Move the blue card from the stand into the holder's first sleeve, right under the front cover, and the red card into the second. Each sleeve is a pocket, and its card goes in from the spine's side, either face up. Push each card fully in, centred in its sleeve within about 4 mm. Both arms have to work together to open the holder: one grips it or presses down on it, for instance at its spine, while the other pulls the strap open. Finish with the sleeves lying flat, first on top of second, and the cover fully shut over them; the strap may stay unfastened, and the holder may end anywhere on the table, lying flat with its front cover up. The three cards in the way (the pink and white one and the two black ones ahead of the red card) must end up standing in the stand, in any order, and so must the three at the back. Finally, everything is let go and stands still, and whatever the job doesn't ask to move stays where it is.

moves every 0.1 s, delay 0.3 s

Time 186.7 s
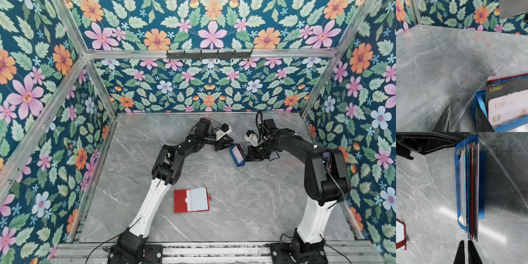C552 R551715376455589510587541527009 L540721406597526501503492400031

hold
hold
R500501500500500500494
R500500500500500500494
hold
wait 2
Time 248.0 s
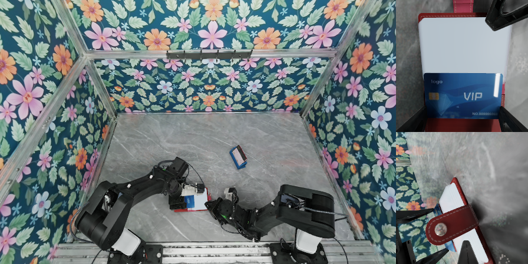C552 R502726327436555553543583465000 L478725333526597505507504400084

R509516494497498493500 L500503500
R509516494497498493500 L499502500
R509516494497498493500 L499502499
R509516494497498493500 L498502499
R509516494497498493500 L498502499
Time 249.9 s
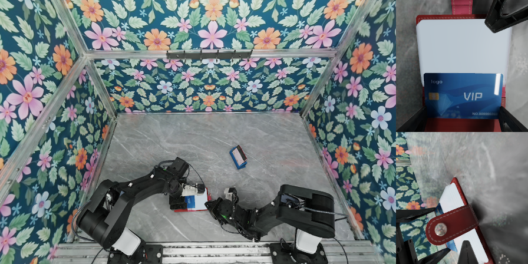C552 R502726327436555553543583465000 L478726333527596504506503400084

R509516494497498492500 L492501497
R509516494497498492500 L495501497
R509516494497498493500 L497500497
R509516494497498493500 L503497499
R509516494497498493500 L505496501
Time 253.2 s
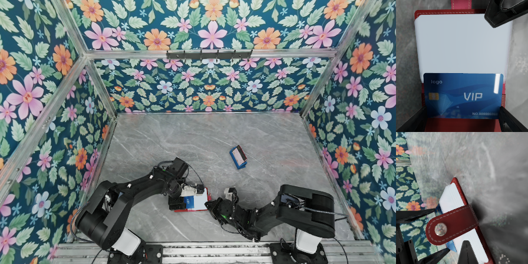C552 R502726327436555553543583465000 L477726333525597505506503400084

R509516494497498493500 L501504499
R509516494497498493500 L500504499
R509516494497498493500 L499504499
R509516494497498492500 L498503499
R509516494497498493500 L498503499
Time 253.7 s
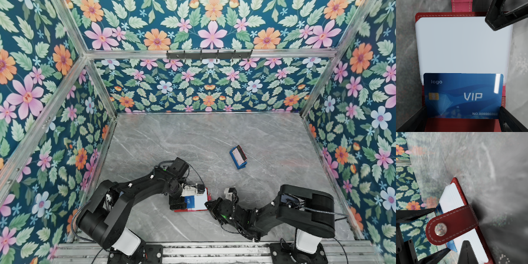C552 R502726327436555553543583465000 L478726333526597505506503400084

R509516494497498493500 L497503499
R509516494497498493500 L497503499
R509516494497498493500 L497501498
R509516494497498492500 L497500498
R509516494497498492500 L497499498
R509516494497498493500 L497497499
R509516494497498493500 L494497500500500502500
R509516494497498493500 L491497500500500503500
R509516494497498493500 L489496500500500504500
R509515494497498493500 L487496500500500504500
R509516494497498492500 L485496499500500504500
R509516494497498493500 L484496499500500504500
R509516494497498493500 L485496499500500504500
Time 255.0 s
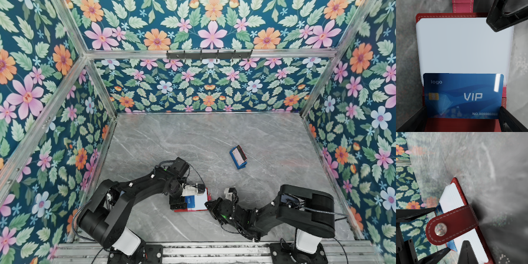C552 R502726327436555553543583465000 L478726333525597505506503400084

R509516494497498493500 L488496498500500503500
R509516494497498493500 L493495499
R509516494497498492500 L495495499
R509516494497498492500 L495495499
R509516494497498493500 L496494500
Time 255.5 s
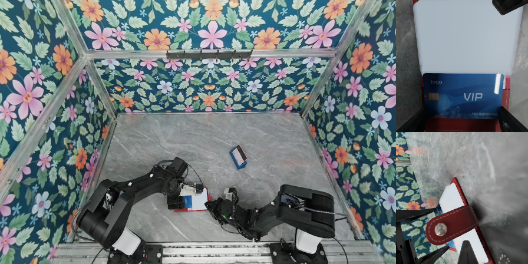C552 R502726327436555553543583465000 L475727333521598504507503400084

R509516494497498493500 L497495499
R509516494497498493500 L498497499
R509516494497498493500 L499499499
R509516494497498493500
R509516494497498492500
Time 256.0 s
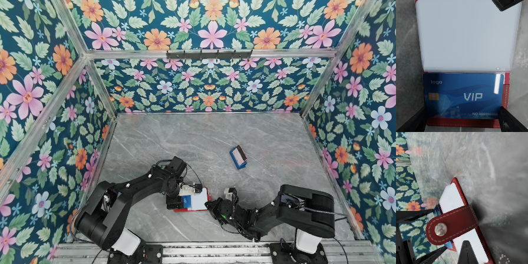C552 R502726327436555553543583465000 L474725333521598505506504400084

R509516494497498493500
R509516494497498493500
R509516494497498493500 L502501500
R509516494497498493500 L504503500500500501500
R509516494497498492500 L505503500
R509516494497498493500 L506504500
R509515494497498493500 L507504501
R509516494497498493500 L508504501
R509516494497498493500 L507504502
R509516494497498493500 L508503503
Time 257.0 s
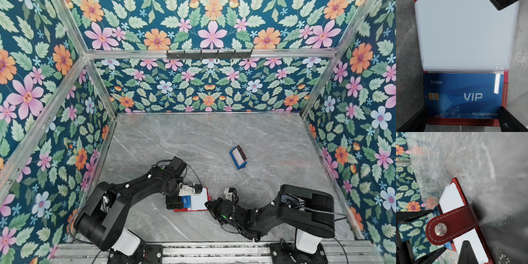C552 R502726327436555553543583465000 L474725333520598505505504400084

R509516494497498493500 L507502504
R509516494497498493500 L506502504
R509516494497498493500 L506501505
R509516494497498493500 L506501505
R509516494497498493500 L506501505
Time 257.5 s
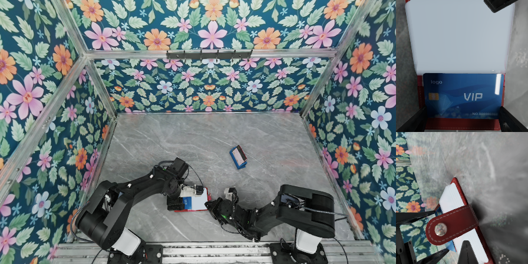C552 R502726327436555553543583465000 L475726332520598504505503400084

R509516494497498493500 L505500505
R509516494497498493500 L504499505
R509516494497498493500 L502498504
R509516494497498493500
R509516494497498493500
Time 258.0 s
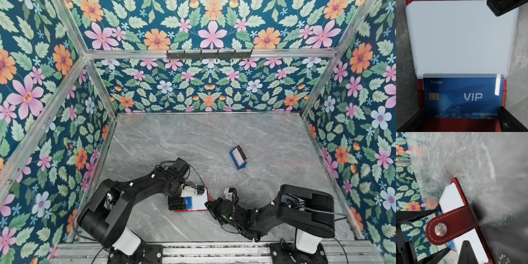C552 R502726327436555553543583465000 L476727333520598504506503400084

R509516494497498493500
R509516494497498493500
R509516494497498492500 L501500499
R509516494497498493500 L502500498
R509516494497498493500 L503500497
R509516494497498493500 L503500497
R509516494497498493500 L503500497
R509516494497498493500 L502500497
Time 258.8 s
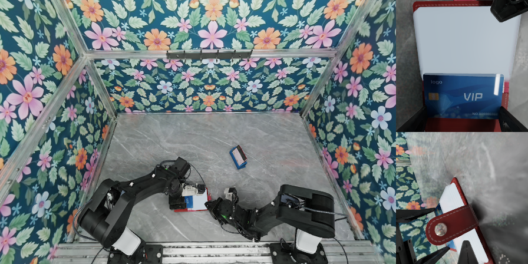C552 R502726327436555553543583465000 L477726333520598505506504400084

R509516494497498493500 L501500498
R509516494497498492500 L501500498
R509516494497498493500 L501500498
R509516494497498493500 L501500498
R509516494497498492500 L501500498
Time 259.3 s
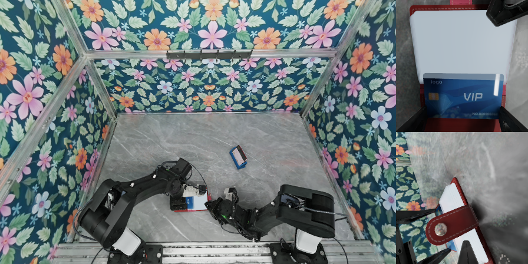C552 R502726327436555553543583465000 L477726333519598505506504400084

R509516494497498493500
R509516494497498493500
R509516494497498493500
R509516494497498493500
R509516494497498493500
R509516494497498492500
R509516494497498492500
R509516494497498493500
R509516494497498493500 L501500499
R509516494497498493500 L501499500
R509516494497498493500 L501499501
R509516494497498493500 L501498502
R509516494497498492500 L501499501
R509516494497498492500 L501499501
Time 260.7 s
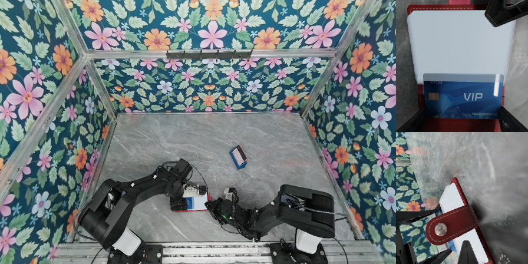C552 R502726327436555553543583465000 L478726332519598505506504400084

R509516494497498493500 L501499501
R509516494497498493500 L501499501
R509516494497498492500 L501499501
R509515494497498493500 L501499502
R509516494497498493500 L501499501
R509516494497498493500 L500499501
R509516494497498493500 L500499501
R509516494497498492500
R509516494497498493500
R509516494497498493500
R509516494497498493500
R509516494497498492500
R509516494497498493500
R509516494497498493500
R509516494497498493500
R509516494497498493500
R509516494497498493500
R509516494497498493500
R509516494497498492500
R509516494497498493500
R509515494497498493500
R509515494497498493500 L497499500
R509516494497498493500 L494500500
R509516494497498492500 L494500500
R509516494497498492500 L492500500
R509516494497498492500 L489501500
R509516493497498492500 L489501500
R509516493497498492500 L488500500500498503500
R509516493497498493500 L486502500499498504500
